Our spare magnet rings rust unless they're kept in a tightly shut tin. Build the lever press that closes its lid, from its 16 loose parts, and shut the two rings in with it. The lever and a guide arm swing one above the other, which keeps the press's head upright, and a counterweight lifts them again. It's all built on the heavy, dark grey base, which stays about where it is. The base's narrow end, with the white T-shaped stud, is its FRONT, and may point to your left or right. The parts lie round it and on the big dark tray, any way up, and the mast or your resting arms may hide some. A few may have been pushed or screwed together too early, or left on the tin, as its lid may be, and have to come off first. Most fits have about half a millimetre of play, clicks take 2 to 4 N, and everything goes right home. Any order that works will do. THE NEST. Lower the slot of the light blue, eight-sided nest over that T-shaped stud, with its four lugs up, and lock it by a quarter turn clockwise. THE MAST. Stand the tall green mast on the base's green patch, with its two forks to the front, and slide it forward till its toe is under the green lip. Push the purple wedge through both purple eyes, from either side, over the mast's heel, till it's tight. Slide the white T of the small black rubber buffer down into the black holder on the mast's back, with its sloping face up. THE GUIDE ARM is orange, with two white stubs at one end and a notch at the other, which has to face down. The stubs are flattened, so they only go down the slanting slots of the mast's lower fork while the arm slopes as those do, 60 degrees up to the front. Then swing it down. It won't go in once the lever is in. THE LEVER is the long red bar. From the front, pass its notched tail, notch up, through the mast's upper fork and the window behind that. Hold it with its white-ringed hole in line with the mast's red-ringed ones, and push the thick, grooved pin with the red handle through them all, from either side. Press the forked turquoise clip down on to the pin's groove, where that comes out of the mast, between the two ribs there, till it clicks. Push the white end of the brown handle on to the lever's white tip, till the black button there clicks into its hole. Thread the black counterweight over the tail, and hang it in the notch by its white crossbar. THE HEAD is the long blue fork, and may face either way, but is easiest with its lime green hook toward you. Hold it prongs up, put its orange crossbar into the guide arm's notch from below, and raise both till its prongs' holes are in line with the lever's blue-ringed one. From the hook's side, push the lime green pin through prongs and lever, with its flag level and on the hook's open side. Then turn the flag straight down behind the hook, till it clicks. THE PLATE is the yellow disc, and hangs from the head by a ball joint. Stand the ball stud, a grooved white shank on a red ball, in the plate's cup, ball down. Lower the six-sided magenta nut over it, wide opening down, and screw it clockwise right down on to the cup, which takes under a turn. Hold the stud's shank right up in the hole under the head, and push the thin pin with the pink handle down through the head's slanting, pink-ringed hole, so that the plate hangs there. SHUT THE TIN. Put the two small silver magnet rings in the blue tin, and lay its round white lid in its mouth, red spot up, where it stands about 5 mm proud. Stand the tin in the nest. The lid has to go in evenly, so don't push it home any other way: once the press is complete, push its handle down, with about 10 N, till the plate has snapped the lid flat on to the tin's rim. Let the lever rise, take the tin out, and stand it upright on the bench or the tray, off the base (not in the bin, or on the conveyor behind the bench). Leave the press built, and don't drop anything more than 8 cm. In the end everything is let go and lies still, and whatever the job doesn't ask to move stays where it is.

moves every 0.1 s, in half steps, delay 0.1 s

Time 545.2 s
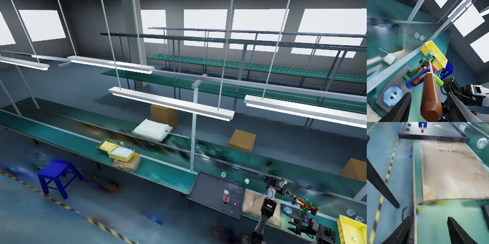C532 R743917456430549552552486584053 L753866505594526478501434425053

hold
hold
hold
hold
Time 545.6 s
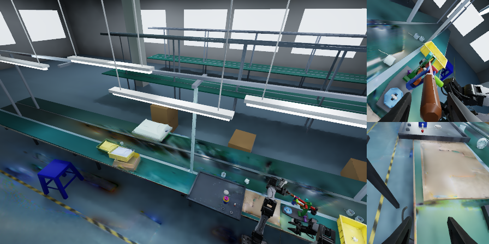C532 R743917456430549552552486584053 L754866505594525478500435424053

hold
L497500500
L495498504
L492498504
L490500503499498502500
L487502500
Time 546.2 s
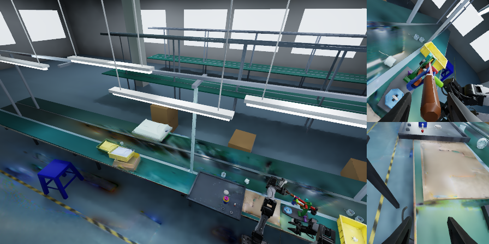C532 R743917456430549552552486584053 L753865506594525478499436423053

L485502497495500504500
L478500496495500504500
L474498495492500504500
L469498495492500504500
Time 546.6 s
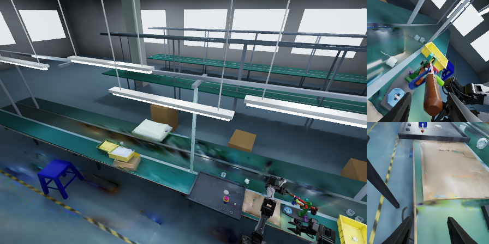C532 R743917456430549552552486584053 L751865507595525479500436423053

L468494493492500504500
L462496494492500507500
L456496495494498508500
L442504497495494514500
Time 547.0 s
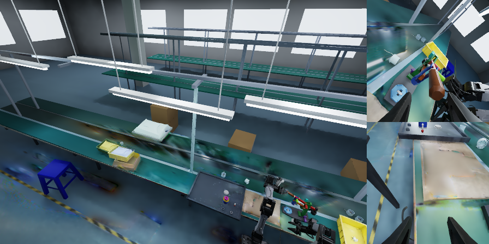C532 R743917456430549552552486584053 L747865509595526480501436423053

L432514497493490520500
L419518495495486524500
L411518496499482529500
L416516493501482528500
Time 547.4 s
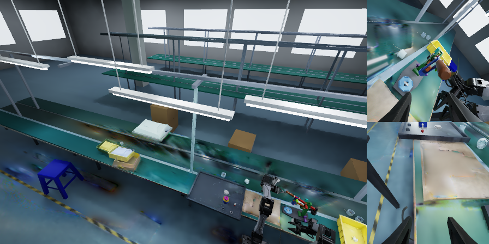C532 R743917456430549552552486584053 L738868512594531484509435425053

L412510485505484531509
L409510482507486535509
L405514480505486536505
L400518481506486539500
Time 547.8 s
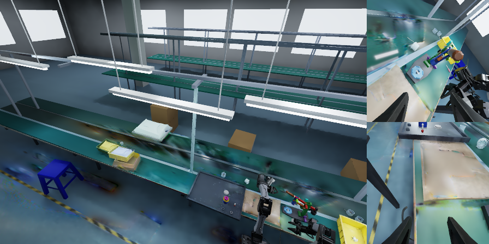C532 R743917456430549552552486584053 L725871515590542493522439424061

L399518475505486541500
L399518472504488542500
L398516470502492544500
L397516468502494544500
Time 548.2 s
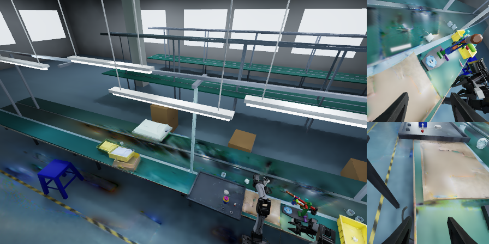C532 R743917456430549552552486584053 L711875517583556501537447424062

L395518467501494543500
L423512463497496535500
L424508461497498535500
L419506462498500536500
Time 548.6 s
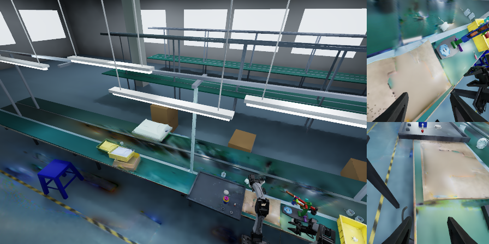C532 R743917456430549552552486584053 L698879518573568506548455424062

L403508466498498540500
L422506465495498534500
L423508463493500532500
L420512461492502534500
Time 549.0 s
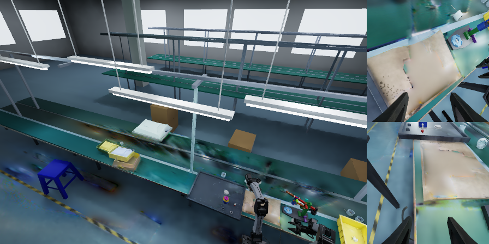C532 R743917456430549552552486584053 L686881519563577510555465424062

L405516464491500538500
L425514464489500532500
L423516466486502532500
L421520466485504534500
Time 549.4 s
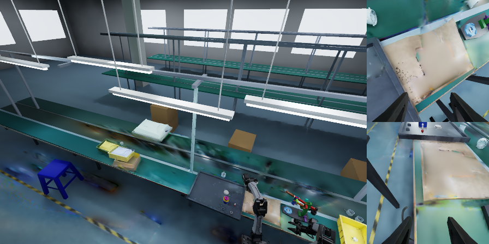C532 R743917456430549552552486584053 L675882520553584513559475423062

L405526470484502535500
L426528465481502529500
L425530467481502529500
L423528470480504530500
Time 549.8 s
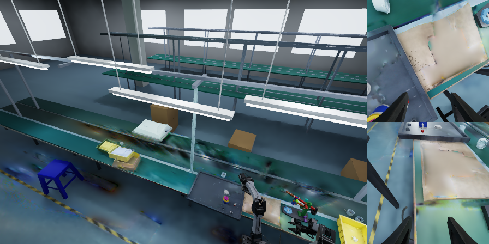C532 R743917456430549552552486584053 L663883521542590514562483423062

L407528474481502533500
L428524469481502526500
L428526467481502526500
L425524470480504527500
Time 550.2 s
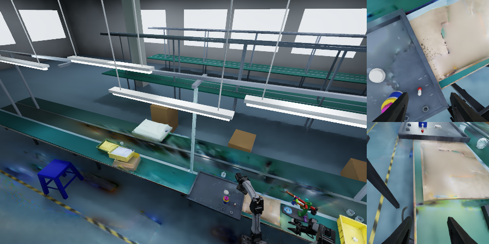C532 R743917456430549552552486584053 L651886523532594515563491423062

L413528476481504529500
L431526472481502523500
L433528470479502522500
L428528477481504523500
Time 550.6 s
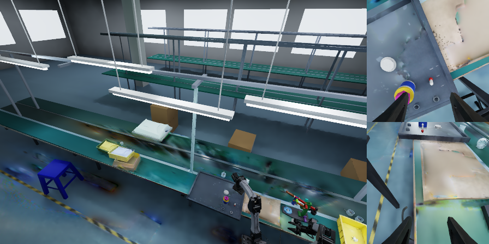C532 R743917456430549552552486584053 L640889525522596514564497423062

L416530483481504526500
L435528474480502520500
L435532474480502520500
L434532478483504520500
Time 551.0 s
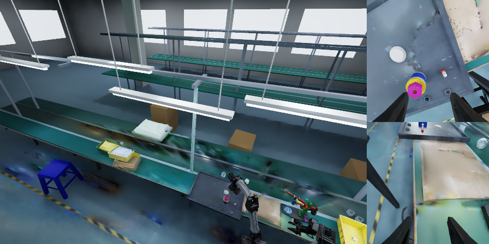C532 R743917456430549552552486584053 L630893528514598513563501422062

L429534485485504521500
L431538486486502519500
L442536484487502518500
L452532484487502515500
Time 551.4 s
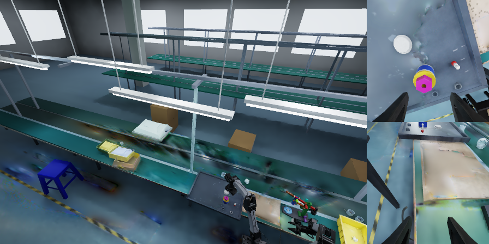C532 R743917456430549552552486584053 L620898529508599511562503422062

L466522482488502513500
L473522480487502510500
L477522478486502509500
L478524476486500509500
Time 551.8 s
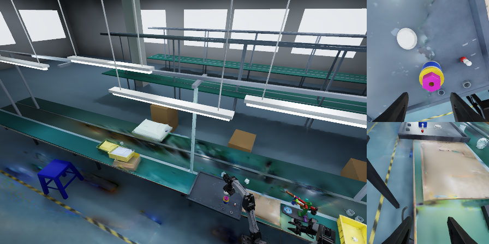C532 R743917456430549552552486584053 L616900530505599511560506421062

L479528475484500508500
L481528471484498508500
L485530467482498507500
L487532463481498506500
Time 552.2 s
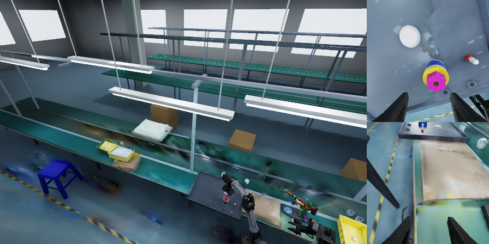C532 R743917456430549552552486584053 L614901531503599512560508420062

L491532461479498505500
L494528461480498503500
L496528462480498503500
L497526460480498503500
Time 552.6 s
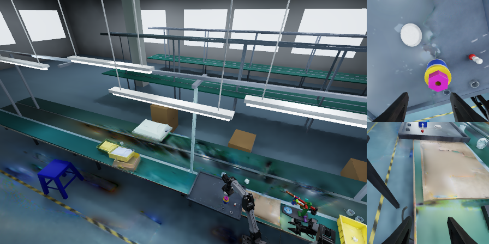C532 R743917456430549552552486584053 L613902531502599512560509420062

L497526460480498503500
L497524460480498503500
L497518468483498503500
L498508476489498502500
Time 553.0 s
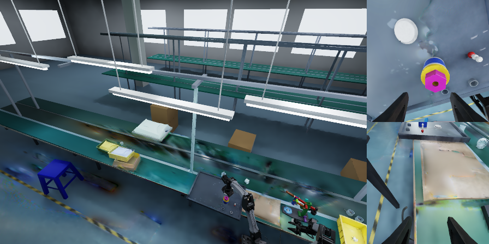C532 R743917456430549552552486584053 L612905529501600509560506420062

L503504480490500500500
L505504484491500498500
L506502489494500498500
L505500494
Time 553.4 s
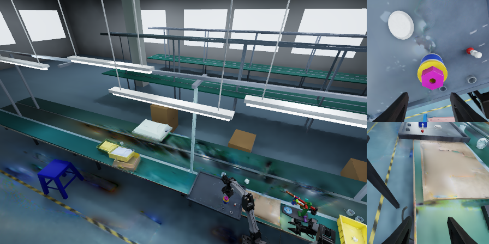C532 R743917456430549552552486584053 L612905527500600505560504420062

hold
hold
hold
hold
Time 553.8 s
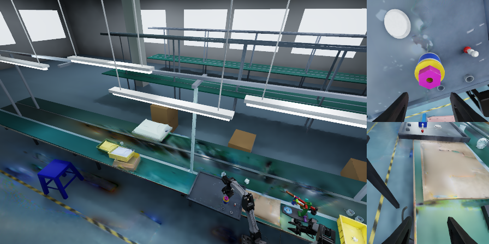C532 R743917456430549552552486584053 L612906526501600503560502420062

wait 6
L501504506
L501510508
L501514508
L504516508502502501500
L504520508
L503522510
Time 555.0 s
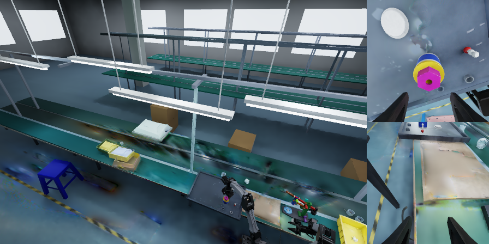C532 R743917456430549552552486584053 L612907525501600502560501420062

L499520512505500504500
L497518515508500503500
L497520515508500503500
L497518515508500503500
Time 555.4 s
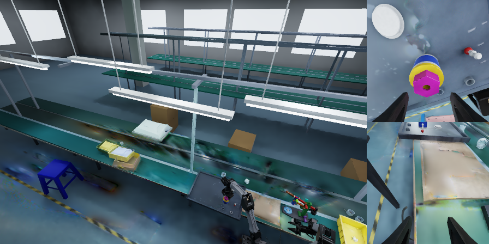C532 R743917456430549552552486584053 L612911525502600501560499420062

L498518516508500503500
L498518516506500505500
L499512514506500505500
L499512514505500504500
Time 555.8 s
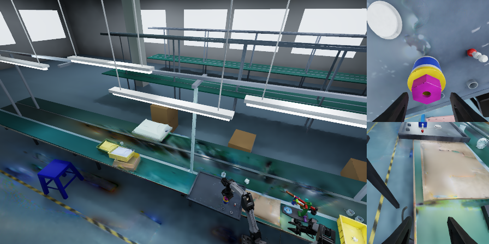C532 R743917456430549552552486584053 L612913525502600501560500420062

L500516513
L502514511505500504481
L502512511503500502481
L500506513505500504490
